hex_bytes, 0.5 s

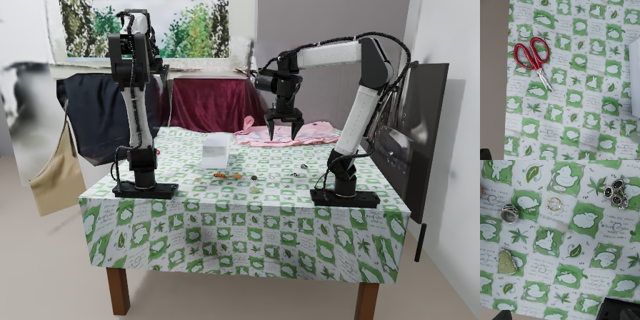R 140 270 1032, -2 99 14, 99 0 13, 69. L -326 120 1224, 3 87 49, 100 1 -7, 94. Camera 440, 0 32 95, 100 0 0

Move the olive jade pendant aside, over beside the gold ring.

5D6513B527AA67D6E95A6800800800800800800000
